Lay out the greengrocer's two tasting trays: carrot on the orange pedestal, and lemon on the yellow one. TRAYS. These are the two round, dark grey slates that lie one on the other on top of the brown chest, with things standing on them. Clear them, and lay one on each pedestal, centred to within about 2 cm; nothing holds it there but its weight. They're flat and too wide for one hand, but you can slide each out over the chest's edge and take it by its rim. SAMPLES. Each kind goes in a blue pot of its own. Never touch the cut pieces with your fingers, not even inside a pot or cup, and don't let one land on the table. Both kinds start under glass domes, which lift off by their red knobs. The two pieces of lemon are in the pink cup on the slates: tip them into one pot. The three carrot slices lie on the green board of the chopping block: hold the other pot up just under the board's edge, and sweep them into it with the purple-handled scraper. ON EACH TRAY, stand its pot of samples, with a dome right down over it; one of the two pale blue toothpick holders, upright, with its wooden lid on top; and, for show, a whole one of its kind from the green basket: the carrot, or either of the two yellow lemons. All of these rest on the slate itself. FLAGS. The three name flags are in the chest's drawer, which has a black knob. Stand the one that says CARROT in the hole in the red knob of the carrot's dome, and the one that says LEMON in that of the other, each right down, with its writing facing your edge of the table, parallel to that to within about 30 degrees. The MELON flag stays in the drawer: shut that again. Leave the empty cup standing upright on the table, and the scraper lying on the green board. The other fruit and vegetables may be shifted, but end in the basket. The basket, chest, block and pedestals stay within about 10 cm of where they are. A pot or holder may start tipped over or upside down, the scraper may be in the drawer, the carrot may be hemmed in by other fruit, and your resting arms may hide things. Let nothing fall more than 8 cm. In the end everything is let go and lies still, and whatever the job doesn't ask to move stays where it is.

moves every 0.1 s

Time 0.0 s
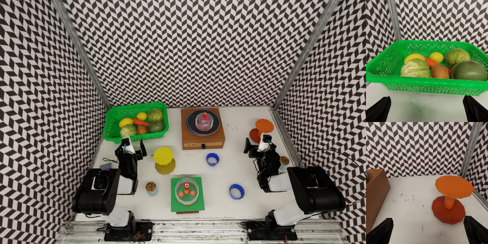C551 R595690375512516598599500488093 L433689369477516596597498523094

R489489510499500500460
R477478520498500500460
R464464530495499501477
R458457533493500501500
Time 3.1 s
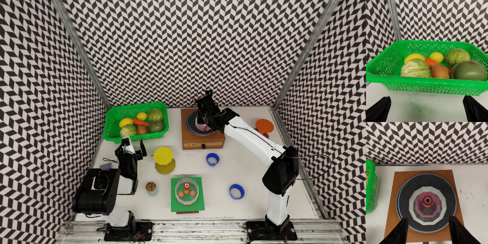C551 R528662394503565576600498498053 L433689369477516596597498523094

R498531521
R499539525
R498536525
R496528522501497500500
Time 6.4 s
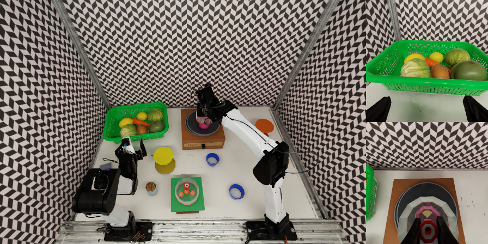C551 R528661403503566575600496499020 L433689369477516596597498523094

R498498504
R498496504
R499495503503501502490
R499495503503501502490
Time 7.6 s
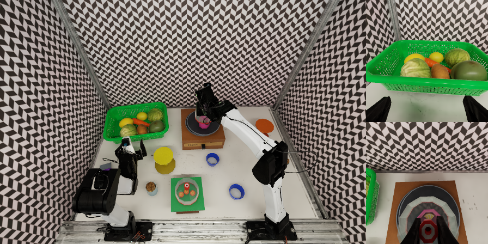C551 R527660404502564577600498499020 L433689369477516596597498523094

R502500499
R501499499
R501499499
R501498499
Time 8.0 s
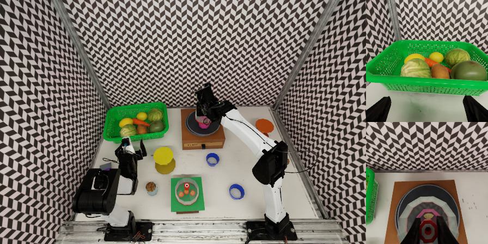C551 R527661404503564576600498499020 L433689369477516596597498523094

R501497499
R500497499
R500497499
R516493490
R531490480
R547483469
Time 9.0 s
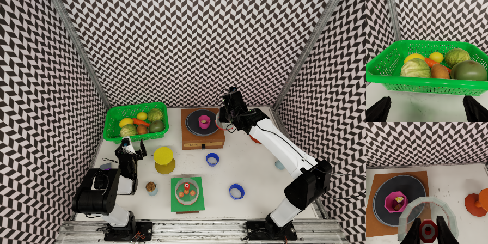C551 R555654388507564576600497493020 L433689369477516596597498523094

R552489459500494500490
R551493456499493500490
R550494455499493500490
R548499452499492500490
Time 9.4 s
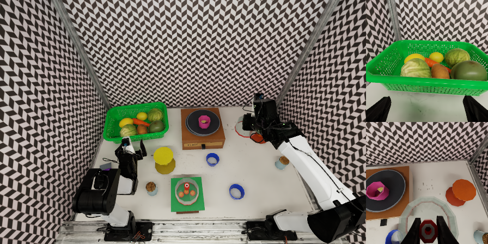C551 R576649374508562578600498491020 L433689369477516596597498523094

R547507450497492499490
R544517448496491499490
R540524448495490499490
R534533448495489500490
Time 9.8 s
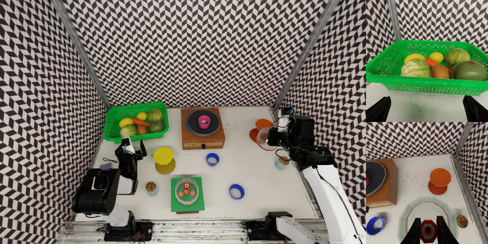C551 R597652356512562578599497487020 L433689369477516596597498523094

R529537448495488500490
R522543451496486501490
R517547454497485501490
R508547462498483502490
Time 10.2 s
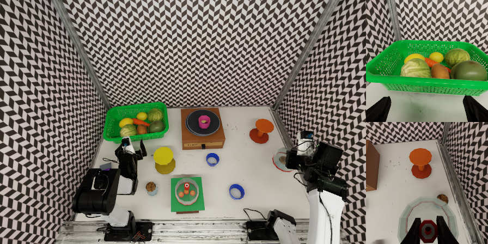C551 R614665338517564575598495482020 L433689369477516596597498523094

R500543468499482503490
R494537476501481503490
R491533479502482503490
R490532482503483503490
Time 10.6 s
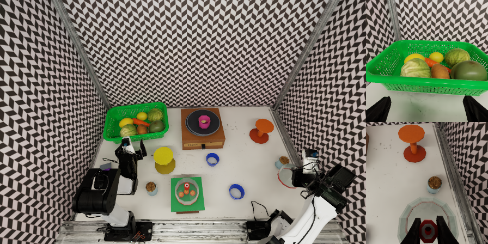C551 R620679327515567573599494485020 L433689369477516596597498523094

R490530484504484504490
R489528487505485504490
R488525490506486504490
R486523493506486505490
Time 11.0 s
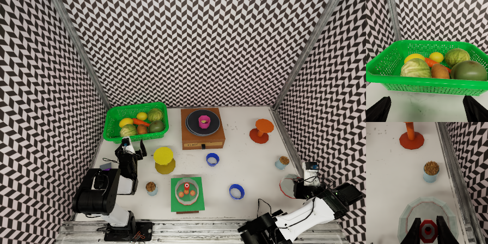C551 R623689320514568572599492489020 L433689369477516596597498523094

R486521495506488505490
R485516500507489505490
R484513503508490505490
R485508506508491505490
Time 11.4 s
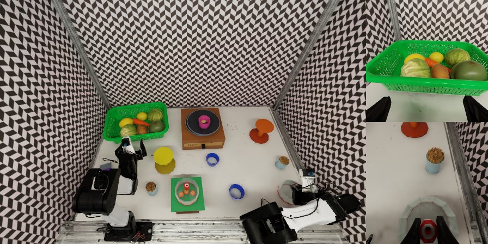C551 R622697317510569571600493493020 L433689369477516596597498523094

R487506508508493505490
R487505509508494506490
R487506509508495506490
R487506508508495507490
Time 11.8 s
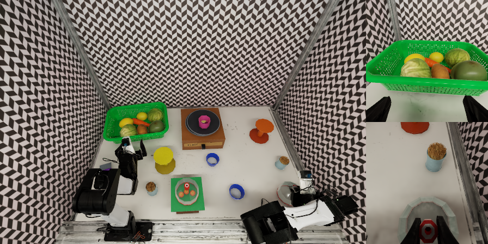C551 R623701316510569571599491494020 L433689369477516596597498523094

R487506508508495507490
R487506508508495507490
R487506509508495507490
R487503509508495507490
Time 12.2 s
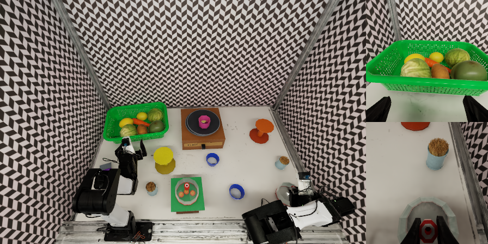C551 R623704317510569572599491495020 L433689369477516596597498523094

R487500508508496507490
R486500506507496508490
R485500505506496508490
R485500505505496508490
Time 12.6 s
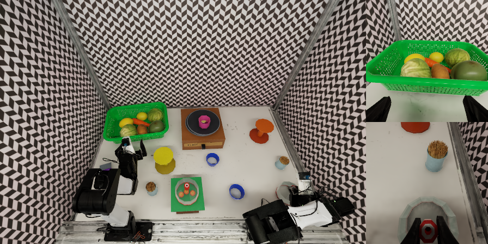C551 R623704317509567573599491496020 L433689369477516596597498523094

R485500505505496508490
R485500505505497508490
R487499504504497507490
R490498503503498505490
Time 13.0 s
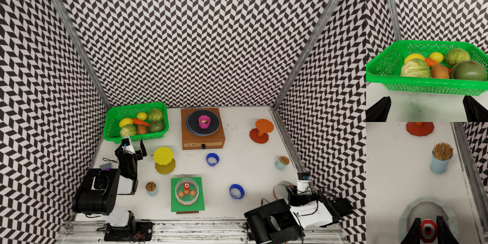C551 R621704318505565575600495498020 L433689369477516596597498523094

R494498502502499503490
R498497502
R500497501
R502497501
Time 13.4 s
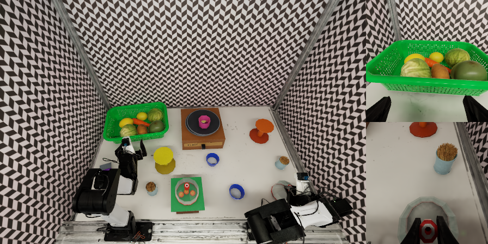C551 R619704318502565576600498498020 L433689369477516596597498523094

R502498501
R502498501
R502498500
R502499500
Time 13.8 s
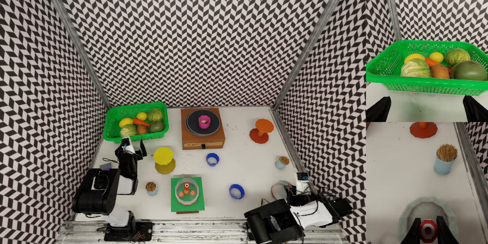C551 R619704318503564576600498498020 L433689369477516596597498523094

R502499500
R502499500
hold
R501499500500500500518
R501499500500500500518
R501499500500500500516
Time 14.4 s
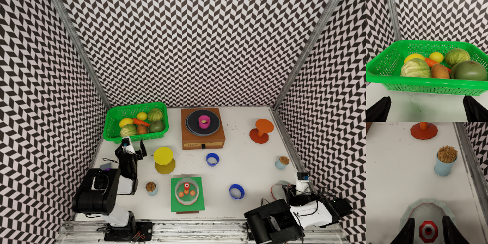C551 R619703319502563577600498499036 L433689369477516596597498523094

hold
R502501499
R502501499
R501497495
R501492490
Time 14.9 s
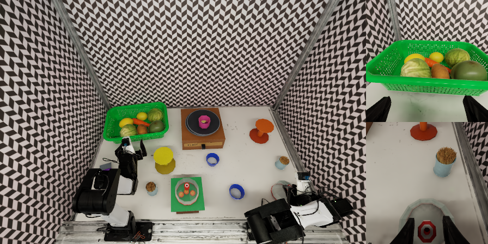C551 R620702318503563577600497498036 L433689369477516596597498523094

R500488487
R496488486
R491488486499498503500
R490488487500497503500
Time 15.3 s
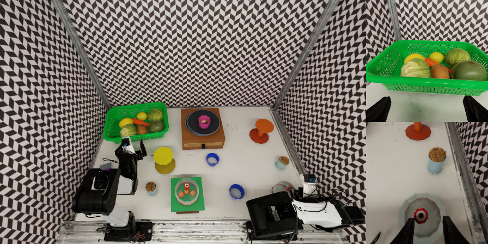C551 R623698314507564576600495496037 L433689369477516596597498523094

R488487488500497503500
R487486490501497504500
R485475498502496504500
R484465507502495504500
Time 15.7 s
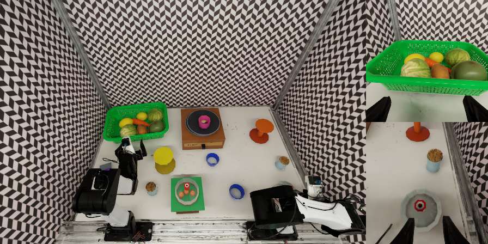C551 R623692311507565576600493497037 L433689369477516596597498523094

R479455524503494505500
R473450537504494506500
R465454546505497509540
R465461548504502511540
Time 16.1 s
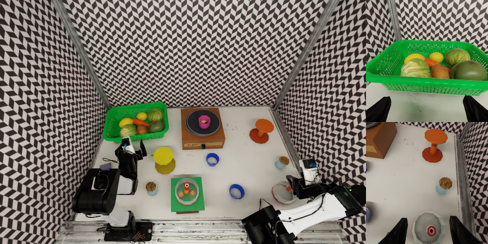C551 R612676323495561579598489514065 L433689369477516596597498523094

R467472549502506511533
R473478551501511509513
R477484554502515507507
R480485558504517504500
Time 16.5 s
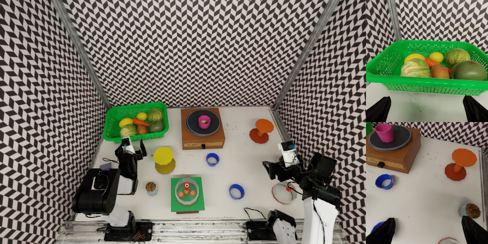C551 R592670336481560577596497527088 L433689369477516596597498523094

R478490562505518503500
R474494566506518503500
R468494567509516502500
R464491568512515501500
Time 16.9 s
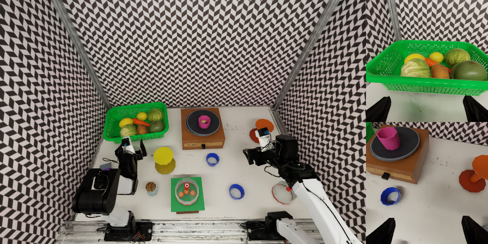C551 R576675353480565573596500527088 L433689369477516596597498523094

R460486568514513502500
R455483569516511502500
R451484567516509503500
R448487564516508504500
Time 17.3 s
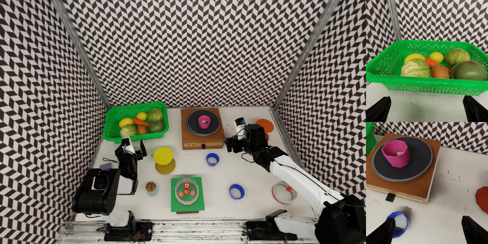C551 R557678370481563576596497527088 L433689369477516596597498523094

R445490560515507504500
R442491558514506505500
R444491554514505505500
R447490550513504505500
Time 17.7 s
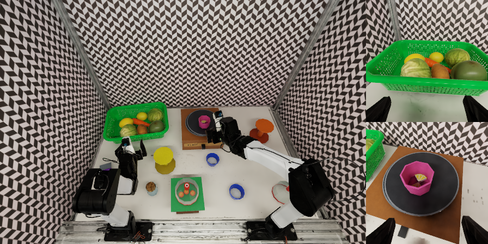C551 R536682386478558579596497529088 L433689369477516596597498523094

R468488534511505504500
R487486521509506504500
R501485511508507503500
R504486509507507503500
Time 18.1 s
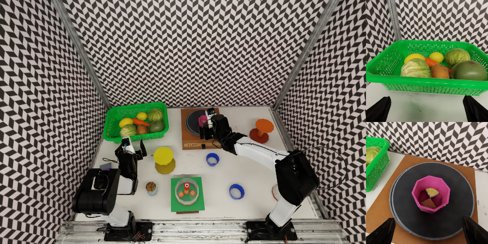C551 R530682390477555581596497529088 L433689369477516596597498523094

R504487509506506503500
R503488508506506503500
R503490506505505502500
R502493504503503501500
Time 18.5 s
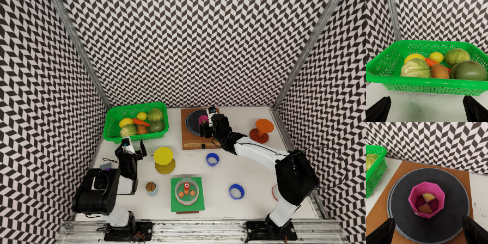C551 R531679392480551584597498525088 L433689369477516596597498523094

R500496502
hold
hold
hold
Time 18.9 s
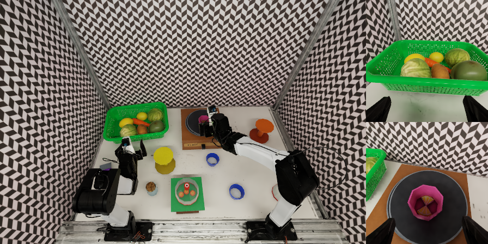C551 R531678393481550585597498524088 L433689369477516596597498523094

R500502499
R500502499
hold
R500502499
R500502499
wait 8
R497512507
R494522516
R492529524
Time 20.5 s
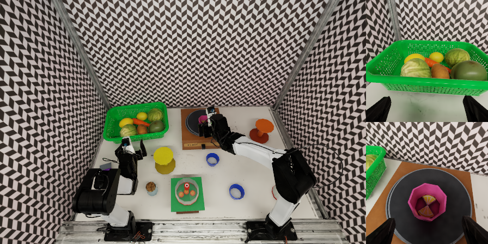C551 R529683394480552583597498524088 L433689369477516596597498523094

R490528529
R492515528503501502500
R493503527505501502500
R496495519505501502492
